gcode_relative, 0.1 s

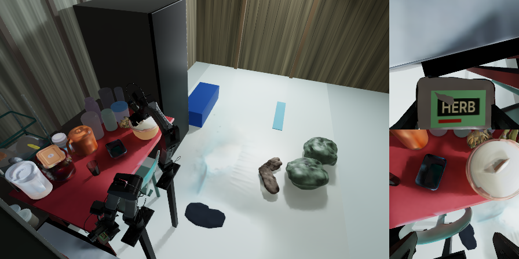R 233 -283 327, 50 -15 -86, -27 -96 1, 92. L 158 276 -41, 18 38 -91, 97 -23 10, 81. Camera -483 551 1176, 28 -69 -66, -93 -37 0

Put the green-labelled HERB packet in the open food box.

T1 G91 G1 X-0.4 Y0.0 Z-0.2
T2 G91 G1 X-2.4 Y-1.8 Z13.2 A-0.3 B1.4 C-1.3 S75.2
